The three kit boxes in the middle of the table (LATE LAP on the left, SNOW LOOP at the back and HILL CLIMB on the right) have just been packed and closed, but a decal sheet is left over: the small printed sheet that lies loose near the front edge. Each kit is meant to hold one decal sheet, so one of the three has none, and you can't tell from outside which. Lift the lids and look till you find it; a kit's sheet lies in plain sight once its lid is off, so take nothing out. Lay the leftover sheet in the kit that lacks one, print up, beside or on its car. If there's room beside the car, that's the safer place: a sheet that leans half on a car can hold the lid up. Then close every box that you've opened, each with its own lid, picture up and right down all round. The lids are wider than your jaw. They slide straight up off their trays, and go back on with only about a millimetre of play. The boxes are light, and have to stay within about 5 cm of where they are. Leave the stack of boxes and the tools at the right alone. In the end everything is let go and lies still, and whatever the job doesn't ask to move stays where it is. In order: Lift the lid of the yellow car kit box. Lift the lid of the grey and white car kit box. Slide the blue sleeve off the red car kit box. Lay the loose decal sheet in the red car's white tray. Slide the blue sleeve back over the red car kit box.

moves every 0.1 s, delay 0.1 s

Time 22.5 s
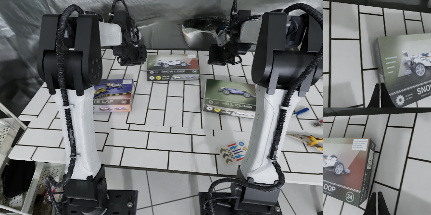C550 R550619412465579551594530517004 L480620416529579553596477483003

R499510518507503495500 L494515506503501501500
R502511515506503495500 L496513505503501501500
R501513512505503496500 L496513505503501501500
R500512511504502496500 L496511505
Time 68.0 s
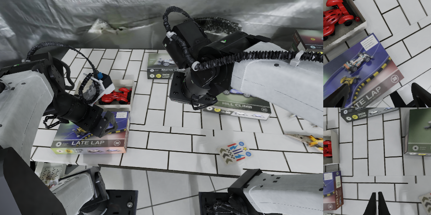C550 R520593341493585552598517486004 L461608330532590531580492441093

R558479493497504497500 L554502487492500512500
R556477494498503498500 L552500491495499513500
R555475495499503498500 L552497499498498513500
R553474495500502498500 L555491508502499512500
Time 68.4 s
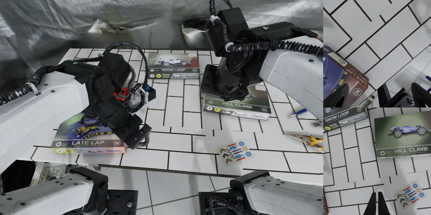C550 R541591342503587548595512472004 L484612321526596511567490427093

R551474495500501498500 L559486513506500509500
R550474495500501498500 L562486513507502508500
R549475497500501498500 L564487511506504507500
R548478499499501498500 L566487510505505507500
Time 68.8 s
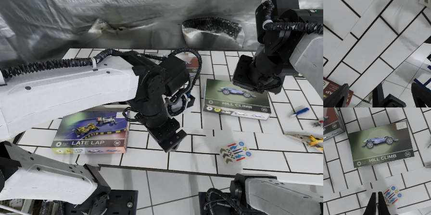C550 R561585343513587547592508461004 L505612319516599504558494419093

R548479500499501498500 L567487508505507507500
R548479500500501498500 L566488505504508507500
R548477501500501498500 L563489502503509508500
R548476501501502498500 L559491499502510510500
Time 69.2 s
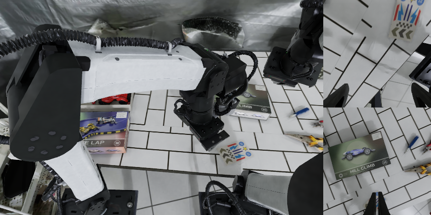C550 R580582343520588543587504451004 L530612319512599502547496412093

R549476503501502498500 L557492498501511512500
R549477502501502498500 L551504496501511512500
R549477502501501499500 L544517496501510512500
R541479502 L521528496501507511500
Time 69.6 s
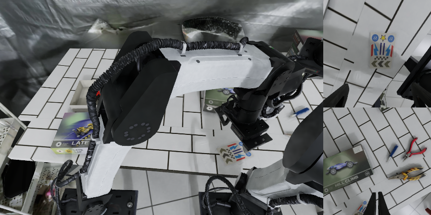C550 R599578345527588539582500443004 L555614318507600499535496407093

R533480501502496500500 L507532498502504509500
R520483500502494501500 L496524501503501506500
R512484500502494501500 L496518503505501503500
R503486499503494502500 L497512504505501502500
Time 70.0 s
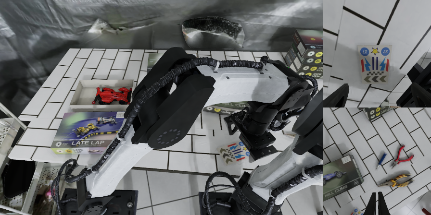C550 R613575346529588538581499442004 L559624316500600496532496405093

R497488499503495502500 L499506505505501502500
R494489498503496502500 L500501505505501501500
R494489498503496501500 L499500505505501502500
R495489498503497501500 L498500505505501502500
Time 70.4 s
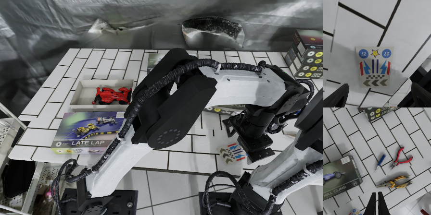C550 R614575346528588539582499443004 L559626316500600496532496405093

R495489498503497501500 L498500504505501502500
R495489498503497501500 L498500505505501502500
R495489498503497501500 L497500504505500503500
R495489498503497501500 L497500504505501503500
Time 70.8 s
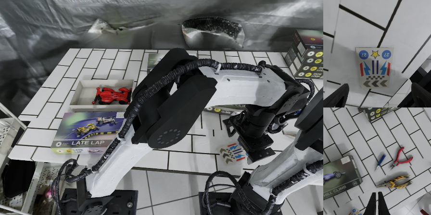C550 R614575346528588539582499443004 L559626316501600496532496405093

R495489498503497501500 L497500504505501503500
R495489498503497501500 L497500504505501503500
R495489498503498501500 L497500504505501503500
R496490498 L497500504505500503500
R497492499 L497500503504500502500
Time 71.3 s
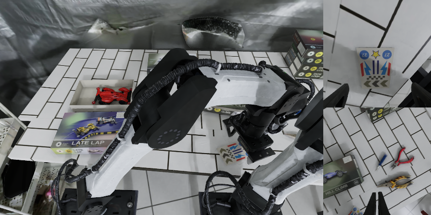C550 R613574346526588540583501445004 L559626317501600497532497405093

R497493498 L497500503503500502500
R498493498 L497500503
R499493498 L497500502
R499494498 L497500502
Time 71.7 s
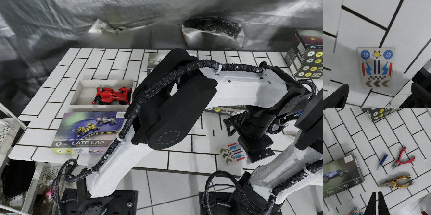C550 R613574346525588540584501445004 L559626317500600499531499405093

R499493498 L498500502
R499493499 L498500502
R499493499 L498500502
R499493499 L498500502
R499494498 L498500502
R499494498 L498500501
R499494499
R499494499
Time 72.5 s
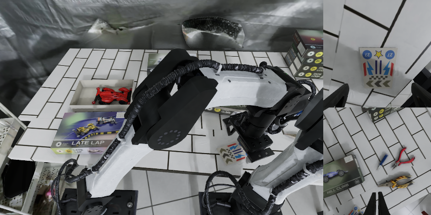C550 R613574346525588541584501445004 L559626317499600500531501405093

R499494499
R499495499
R499495499
R499495499
R499495499 L498505500
R499495499 L496511499
R499495499 L496516499
R499495499 L497519499
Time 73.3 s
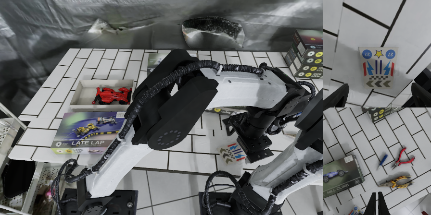C550 R613573346525588541584501445004 L558627317498600500531501405093

R499495499 L501518501
R499496498 L504517502
R499496499 L504518502
R499496499 L505517502
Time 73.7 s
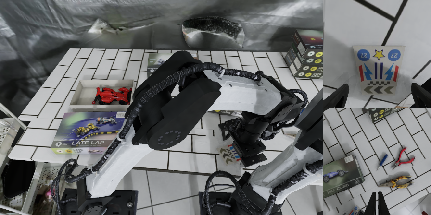C550 R613573346525588541584501445004 L556632316496600500531501405093

R499497499 L504515502
R499497499 L504514502
R499497499 L503515502
R499497499 L503516502
R499497499 L503516502
R499498499 L503517502
L503517502
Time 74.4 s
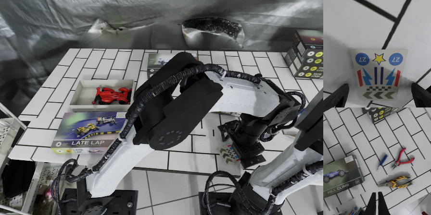C550 R613573346526587541584501445004 L556634316497600500531501405093

L503518502500500498460
L503519502500500498460
L501519501500500499477
L499518501500500500493
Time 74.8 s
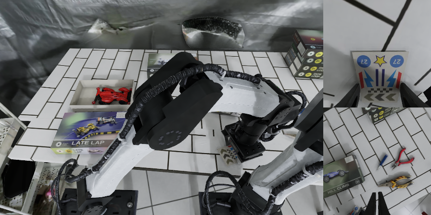C550 R613572346526587541584501445004 L557634317498600500531501405059

L499518501500499500493
L499519501500499500493
L499519501
L499519501
L499519501
L499520501
L500500500
hold
L500500500
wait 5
L501493501
L501486501
L501471501
L501456501
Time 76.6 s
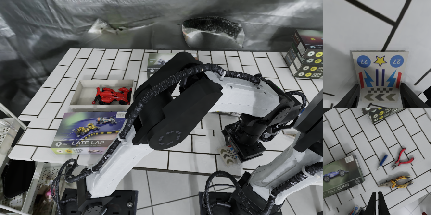C550 R613572345526587542584501445004 L557633317498600500531501405059

L490441505501495500490
L477433508501491502490
L455441515502485503490
L441446523503482502490
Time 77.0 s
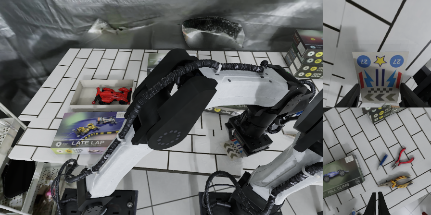C550 R613572345526587541584501445004 L556623317496600500534502406059

L430459531504479502490
L425473532503478503490
L427485530503479504490
L430488528503480503490
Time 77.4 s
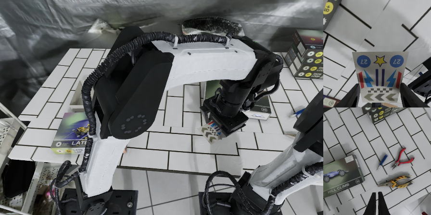C550 R613572345526587541584501445004 L537614327493600502553505415059

L434487528505481501490
L436485530506481500490
L438486531507481499490
L438487532507481499490
